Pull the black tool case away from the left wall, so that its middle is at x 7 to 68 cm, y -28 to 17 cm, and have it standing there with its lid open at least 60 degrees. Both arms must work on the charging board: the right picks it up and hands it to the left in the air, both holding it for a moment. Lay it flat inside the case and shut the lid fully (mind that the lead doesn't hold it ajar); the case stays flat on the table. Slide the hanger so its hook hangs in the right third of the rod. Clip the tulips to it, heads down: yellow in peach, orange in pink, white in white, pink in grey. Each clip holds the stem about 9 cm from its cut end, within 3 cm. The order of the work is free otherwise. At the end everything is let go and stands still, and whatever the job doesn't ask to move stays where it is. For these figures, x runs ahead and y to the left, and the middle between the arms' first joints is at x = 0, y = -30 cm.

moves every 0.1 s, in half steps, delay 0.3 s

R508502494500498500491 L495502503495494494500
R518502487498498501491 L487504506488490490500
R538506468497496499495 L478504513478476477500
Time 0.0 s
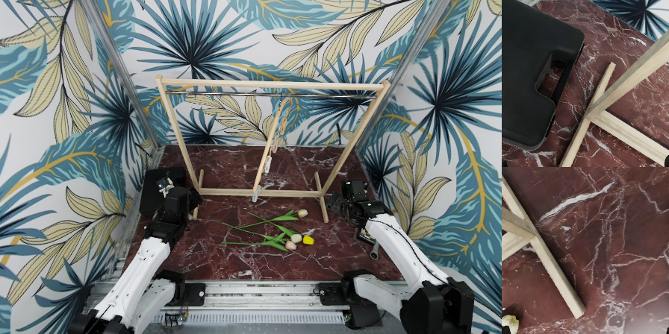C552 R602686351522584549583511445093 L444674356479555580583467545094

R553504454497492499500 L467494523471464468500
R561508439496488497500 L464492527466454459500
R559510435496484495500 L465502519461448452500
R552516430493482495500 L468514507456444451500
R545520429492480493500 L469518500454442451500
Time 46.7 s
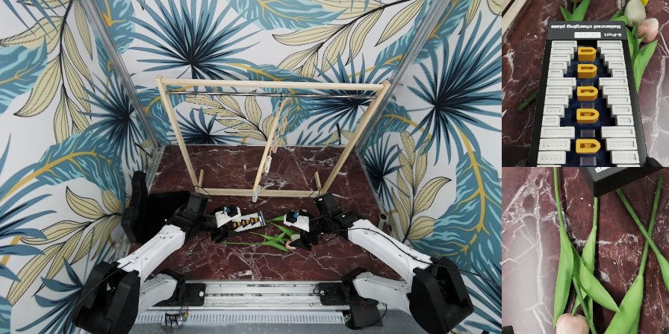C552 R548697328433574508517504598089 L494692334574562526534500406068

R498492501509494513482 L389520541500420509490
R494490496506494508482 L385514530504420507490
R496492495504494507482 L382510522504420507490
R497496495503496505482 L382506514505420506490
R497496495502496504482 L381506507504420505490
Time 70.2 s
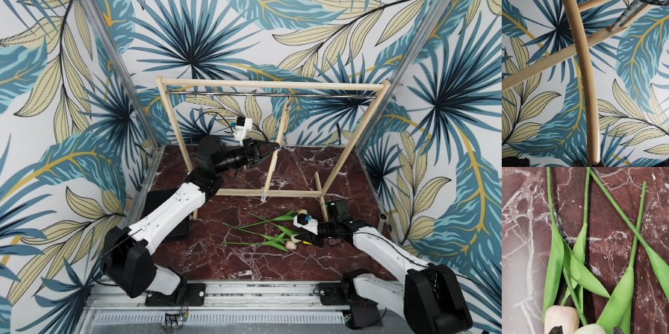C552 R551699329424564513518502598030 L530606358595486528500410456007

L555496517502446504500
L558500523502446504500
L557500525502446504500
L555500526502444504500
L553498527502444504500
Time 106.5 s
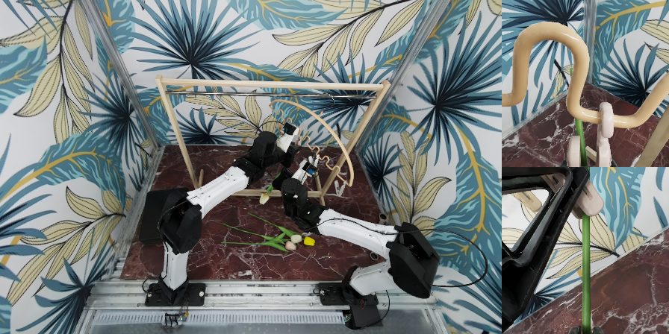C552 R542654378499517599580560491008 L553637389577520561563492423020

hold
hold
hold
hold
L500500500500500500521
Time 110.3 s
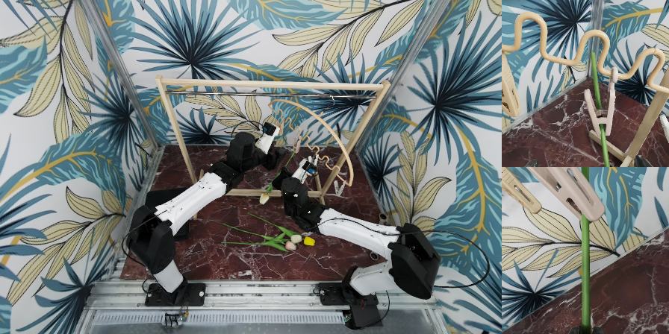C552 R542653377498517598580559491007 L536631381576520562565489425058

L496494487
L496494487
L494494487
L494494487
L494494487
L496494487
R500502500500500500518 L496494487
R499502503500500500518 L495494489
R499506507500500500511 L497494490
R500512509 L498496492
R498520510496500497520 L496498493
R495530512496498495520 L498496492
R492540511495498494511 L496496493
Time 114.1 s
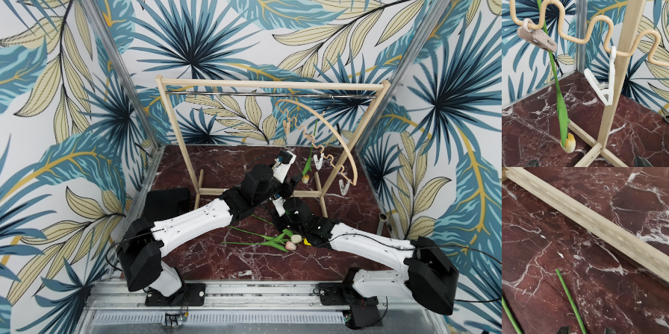C552 R529686348450562560575497566021 L546637359573519566568491427058

R509560395471408468500 L510492502
R509560395471410472500 L511494504
R502566408472426478500 L510494502
R492570419472442485500 L510494502
R485568438477462489500 L510494502
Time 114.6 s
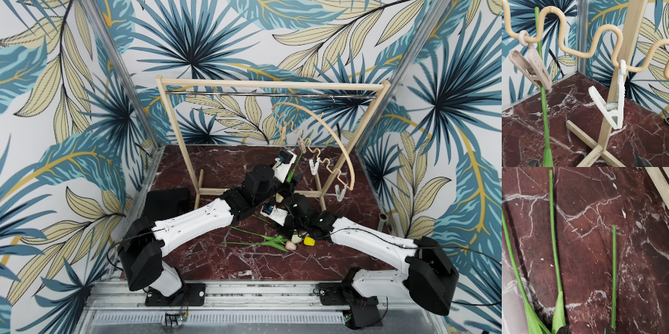C552 R528693336443578528533490594021 L546636360572518566569491428058

R480562454481476494500 L510494502
R481542462486484498500 L510494502
R486530467488488499500 L508494503
R497524466487492497500 L505494502
R501524466485492496500 L504494503
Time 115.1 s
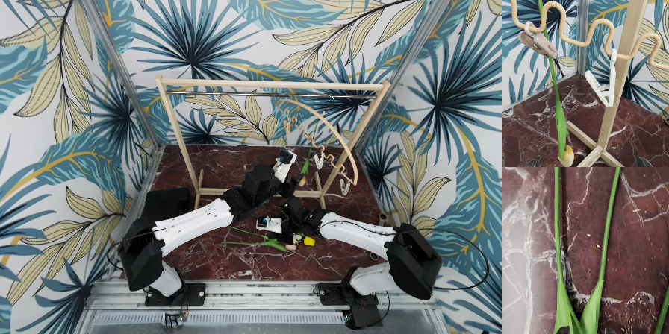C552 R526703329446584507507496600021 L547636360572518567569491428058

R505526464484492495500 L504496503
R507526463484494495500 L504496503
R505526464484494495500 L503498501
R507526463484494495500 L503498501
R507526463484494495500
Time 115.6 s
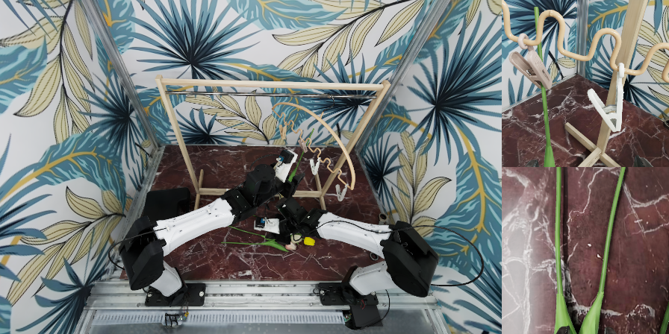C552 R524703329444583508506495600021 L547636360572518567569490428058

R507526463484494495500
R507526463484494495500
R507526463484494495500
R507526463484494495500
R508526467484494495500
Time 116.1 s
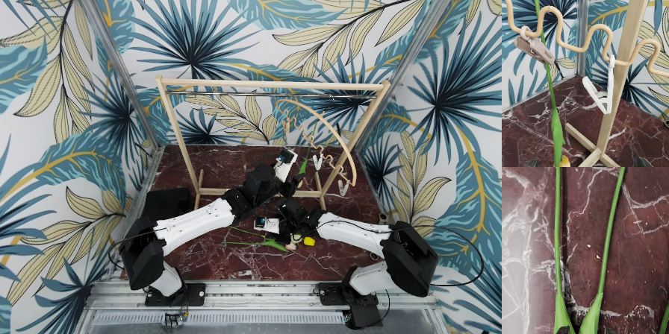C552 R524703329444582508506494600021 L547636360572517567569490428058

R510520475487496495500
R508512485491498495500
R508506489494500496500
R506506490496500495500
R506506490
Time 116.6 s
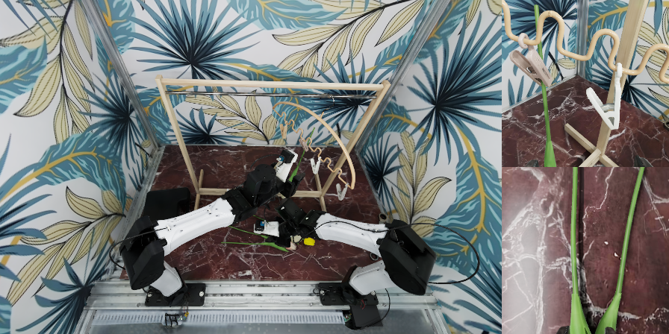C552 R524705326444583502503499600021 L547636360572517567569490428058

R507506492
R507506492
R508506494
R508506494
R508506494
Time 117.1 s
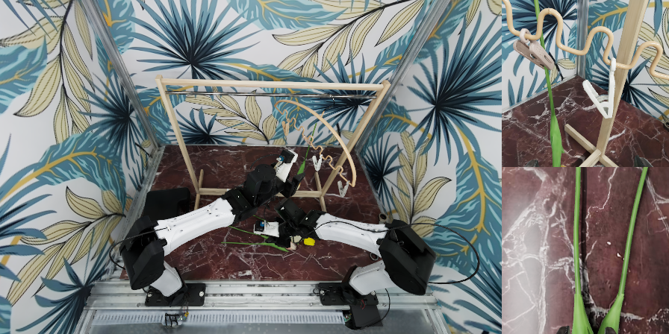C552 R524705326445583502502499600021 L547636360572517567569490428058

R507506492
R507506492
R506506495
R506504495
R506504495
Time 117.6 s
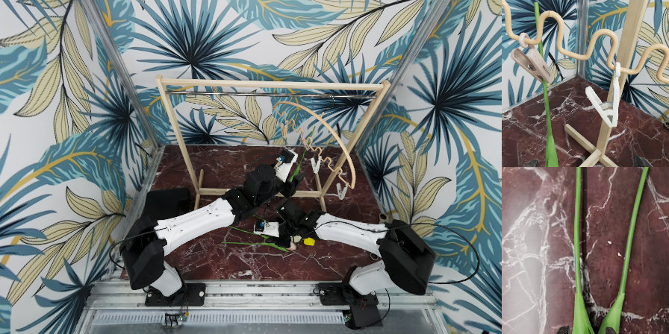C552 R524705325445583502502500600021 L547636360572517567569490428058

R506504495
R505504496
R505504496
R505504496
R505504496
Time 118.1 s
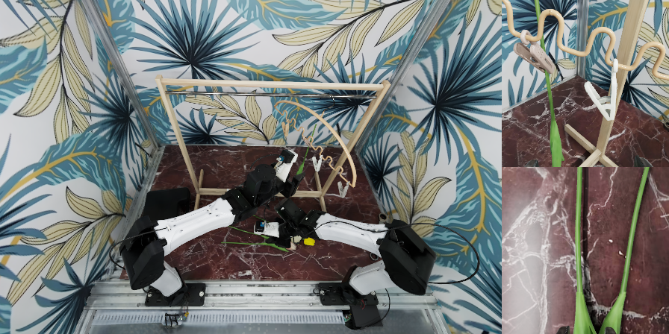C552 R525705325445584501502500600021 L547636360572517567569490428058

R505504496
R505504496
R503504496
R504502498
hold
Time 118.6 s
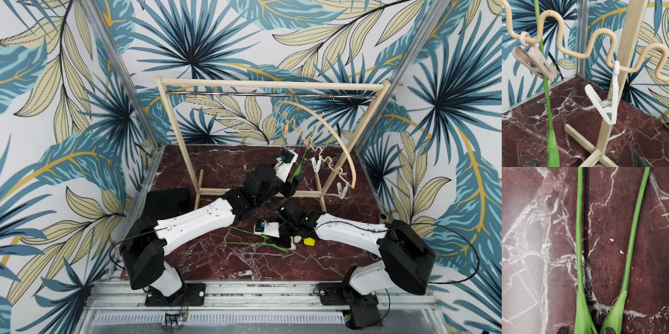C552 R525706325445584501502500600021 L547636360572517567569490428058

hold
hold
hold
hold
hold
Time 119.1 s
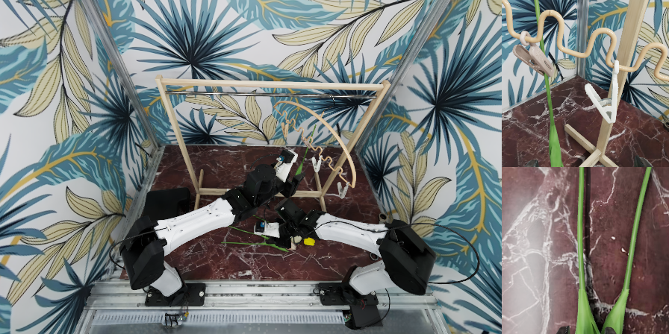C552 R525706325446584501502501600021 L547636360572517567569490428058

hold
hold
hold
hold
hold
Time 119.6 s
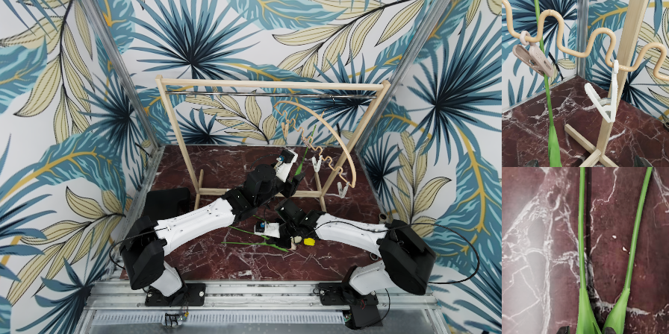C552 R525706325446584500502501600021 L547636360572517567569490428058

hold
hold
hold
hold
hold
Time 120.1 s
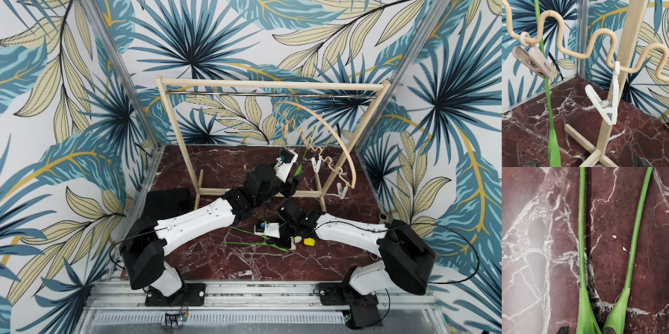C552 R525706325446584500502501600021 L547636360572517567569490428058

hold
hold
hold
hold
hold
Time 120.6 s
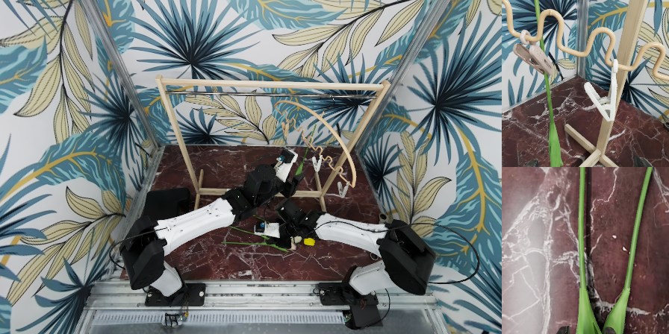C552 R525706325446584500502501600021 L547636360572517567569490428058

hold
hold
hold
hold
hold
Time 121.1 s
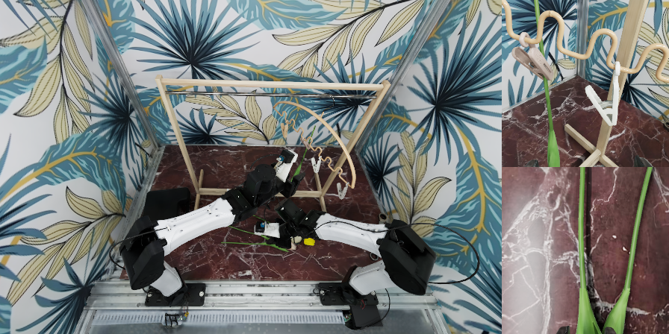C552 R525706325446584500502501600021 L547636360572517567569490428058

hold
hold
hold
hold
hold
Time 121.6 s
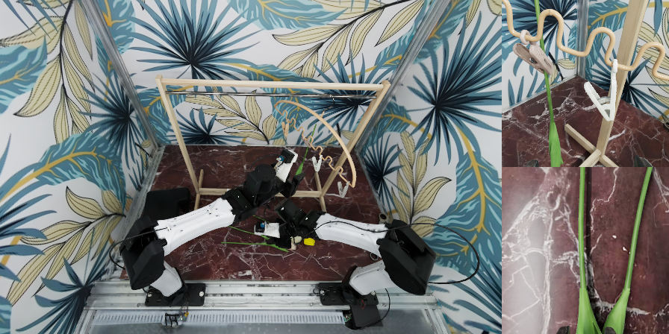C552 R525706325446584500502501600021 L547636360572517567569490428058

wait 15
R487504504502498504500
R476506510506498508500
R466526508505494506500
R458544501503492505500
R457554494501492502500
R462550494501492502500
R469530500
R473522504502498504500
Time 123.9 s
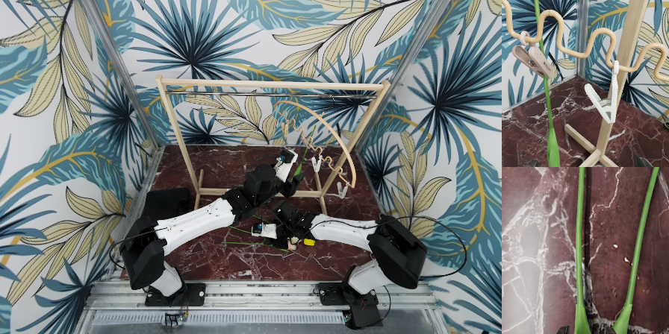C552 R522711325446584499500501600021 L547636360572517567569490428058

R477520503
R482516500
R485512501
R487508502500500500500
R489508501
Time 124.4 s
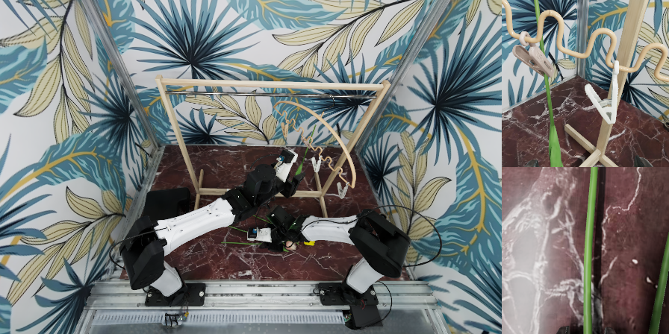C552 R519717324446584497497502600021 L547636360572517567569490428058

R491508500
R489504501501500502495
R489504501500500500495
R489504501500500500491
R492504502500500500492
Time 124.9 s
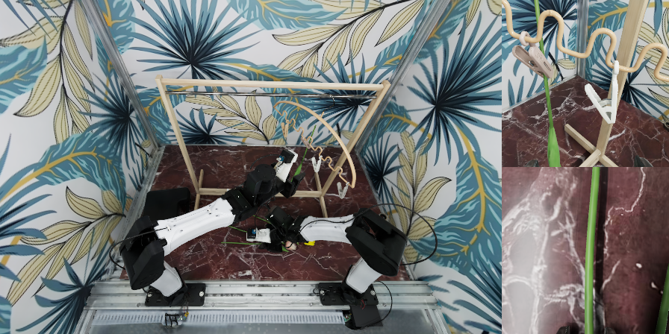C552 R518718323446584497497502600020 L547636360572517567569490428058

R492504502500500500493
R492504502500500500494
R492504502500500500495
R492504502500500500495
R493504499500500500505
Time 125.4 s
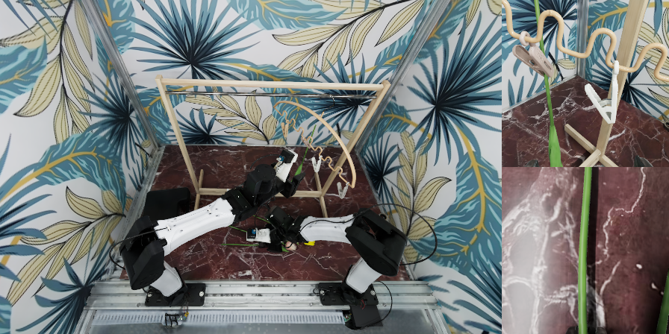C552 R518718323446584497497502600011 L547636360572517567569490428058

R498504496499500498500
R498498496
R499490498
R497484499
R495478503500500500500
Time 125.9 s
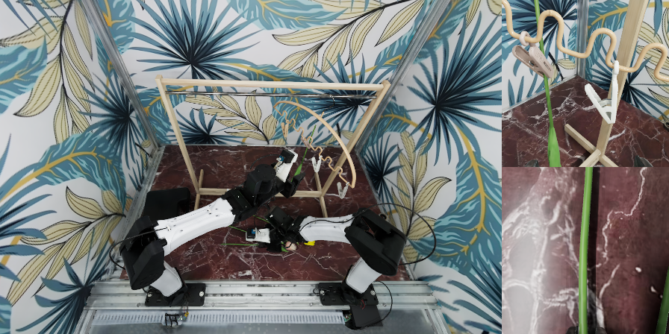C552 R517718323446584497497502600011 L547636360572517567569490428058

R495478503
R495480503
R495482503
R493482504
R494480505
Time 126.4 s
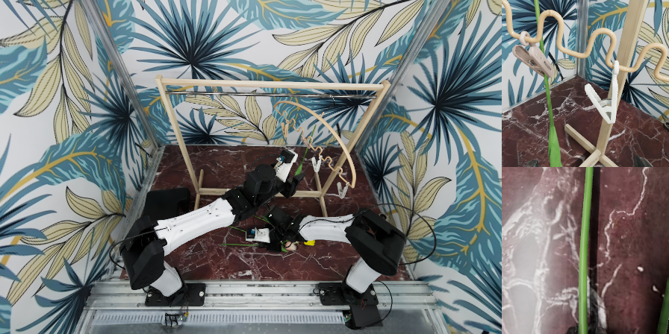C552 R518718323447585496497503600011 L547636360572517567569490428058

R493480504
R493480504
R492480506504500505500
R492480506504500505500
R492480506504500505500
R492480506504500505500
R492480506504500505500
R494482505
R495488503
R498494501
hold
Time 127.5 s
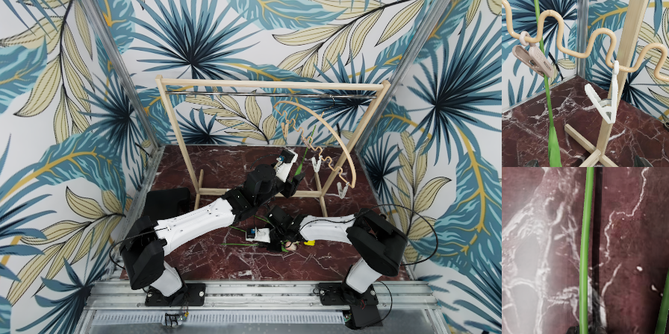C552 R517717323446584496497503600011 L547636360572517567569490428058

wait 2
R500492500
R500484500
R499464503
R499448503
R501434502
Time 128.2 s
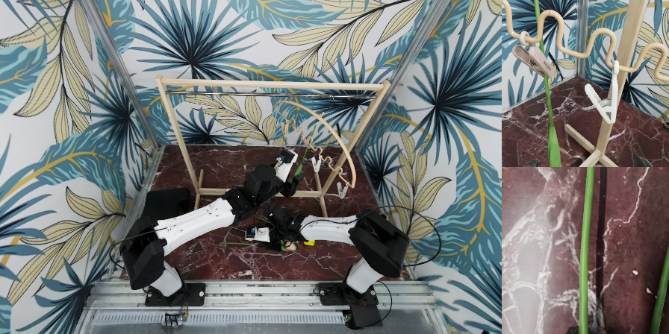C552 R517715323446584497497502600011 L547636360572517567569490428058

R505426497
R512432496498506496500
R517438498499512494500
R525464510503530496500
R528482522507546501500
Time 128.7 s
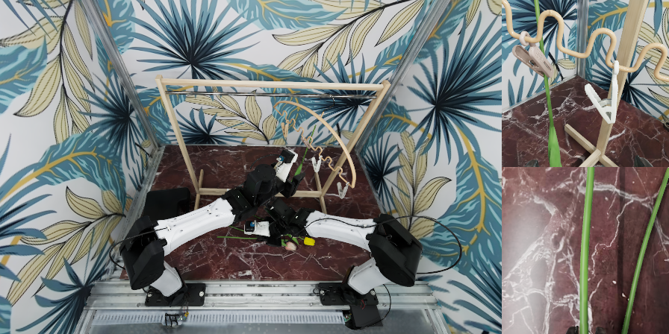C552 R515702325443582499497499600011 L547636360572517567569490428058

R533494540512562510500
R534502550514572515500
R529498564516576523500
R523486573519580531500
R524474580520580537500
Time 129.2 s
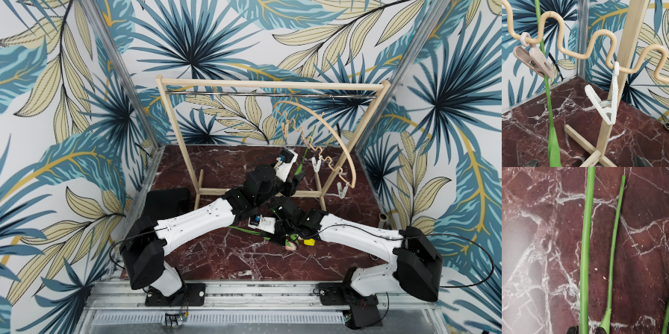C552 R520694327443581514518495598011 L547635360572517567569490428058

R524464580520580541500
R527454578522578545500
R530448574524576548500
R534444570524574553500
R539440566525574555500
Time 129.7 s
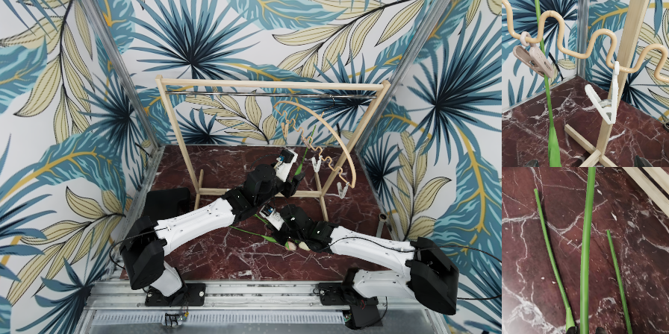C552 R526692337445570546559494580011 L547636360572517567569490428058

R543436561525572559500
R549434554526572561500
R559438551526570561500
R565440546526570563500
R575446543526570563500
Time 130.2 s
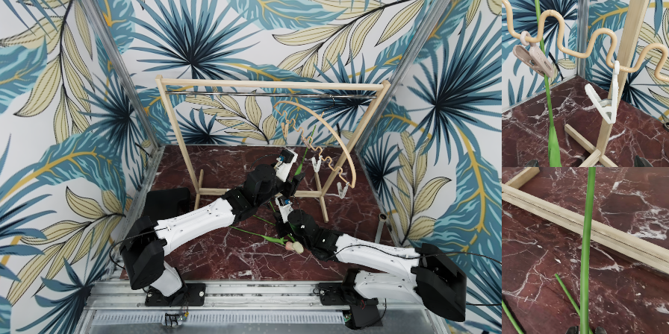C552 R533685347454549574587507549011 L547636360572517567569490428058

R582450540526572563500
R591454535526570561500
R599462534527572560500
R592466528522562549500
R583464524519554542500
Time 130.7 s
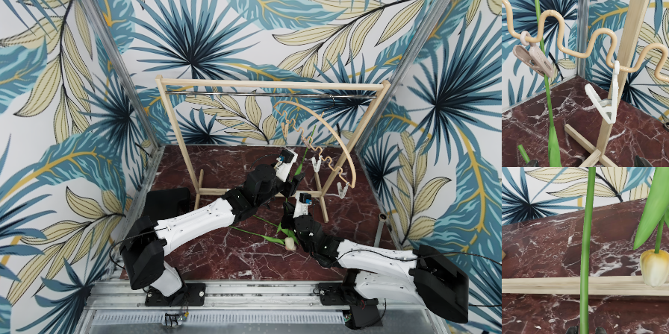C552 R544677354475526593593533516011 L547636360572517567569490428058

R560454517515540531500
R539448512512528519500
R525450510508518512500
R520462508505514506500
R519486506501510502500
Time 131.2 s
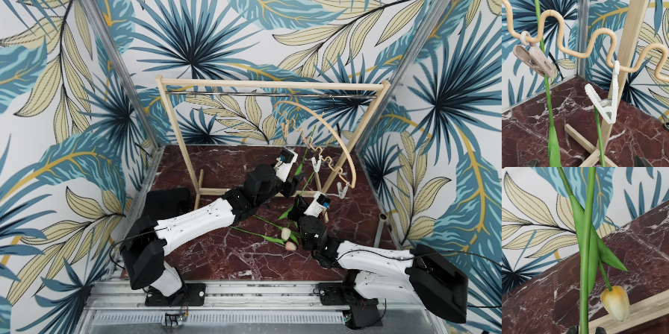C552 R556670357498513599584554495011 L547636360572517567569490428058

R516500505499510498500
R516502505499508498500
R514498506499508498500
R514498506502508499500
R512496507502508499500
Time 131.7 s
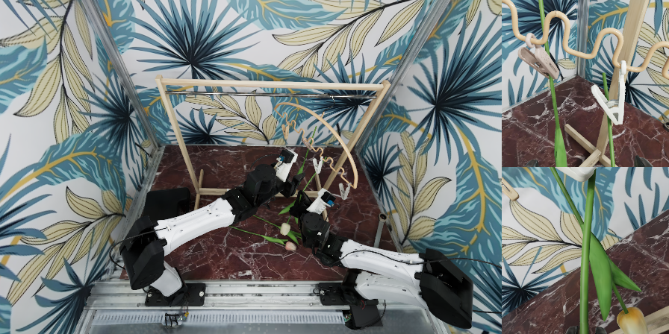C552 R557665358500511599581558493011 L547636360572517567569490428058

R514496506503508501500
R514496506503508501500
R512496507503508501500
R512496507503508501500
R514496506503508501500
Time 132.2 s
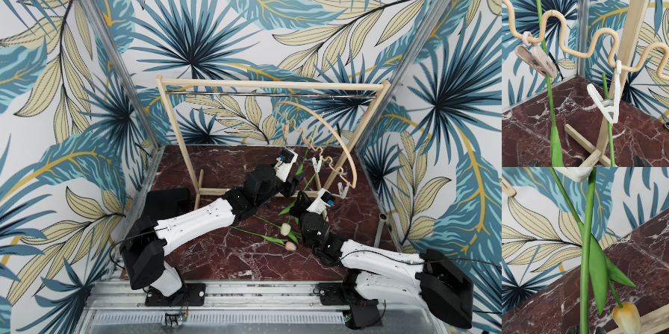C552 R557665358500511599581558493010 L547636360572517567569490428058

R514496506503508501500
R512496507503508501500
R514496506503508501500
R514496506503508501500
R512496507503508501500 L510502506500502500500
R513496509503508501500 L520502513
R513494514503508501500 L542506526499506498500
R512492516503508501500 L561506539499510498500
R509492518503508501500 L569506542501512497500
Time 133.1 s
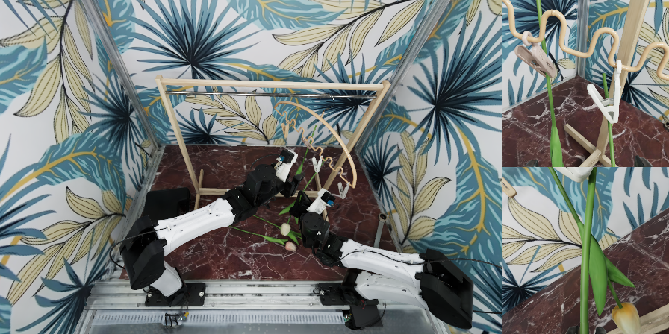C552 R557665358500511599581558493010 L548636360572517567569490428058

R506492517503506501500 L565504537501512497500
R505496515 L551500531501510497500
R504496513 L538494528502506495500
R504494513 L529492523
R504494512 L522496523
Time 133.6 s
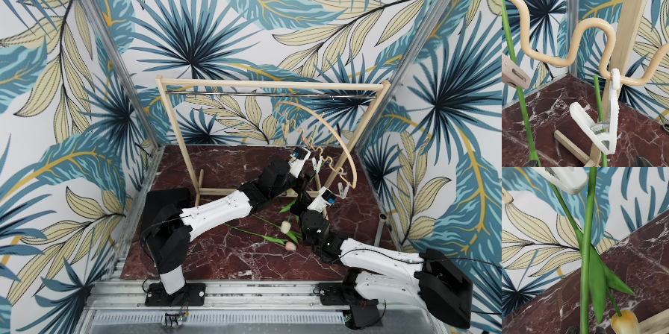C552 R558664359502511599581558491010 L560640366575519563565490425058

R505494511 L520498522
R505496511 L518498518
R505496511 L515496517
R505496511 L515498517500500500500
R504496509 L517498516
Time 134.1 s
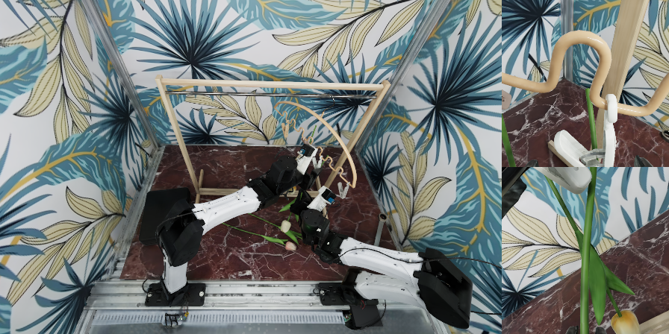C552 R558664360502511599581558491010 L566641370576518562564489424058

R504494509 L513500514
R504494507 L507504510
R504494507 L504506509
R504496507 L502504508
R503496505 L502502508
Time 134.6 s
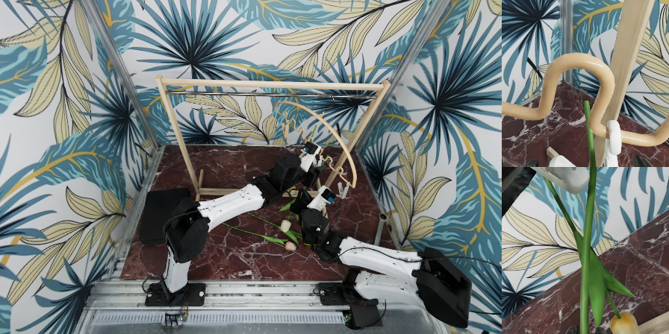C552 R558664360503511599581558491010 L568640372576518562564489424058

R503496505 L502502508
R504496505 L502502508
R504496505 L502502508
R504496505 L502502508
R504496505 L503502505
R504496505 L500500504
R503496505
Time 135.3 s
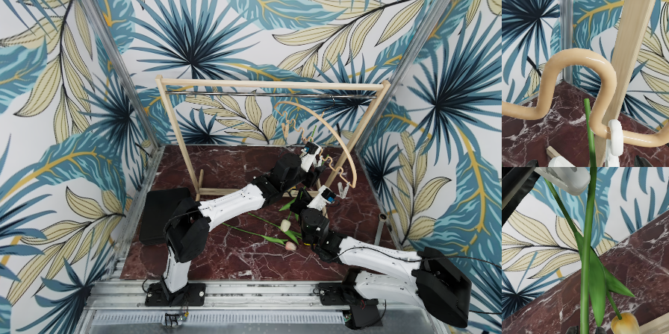C552 R558664361503511599581558491010 L569641372576518562564489424058

R502498504
hold
hold
hold
hold
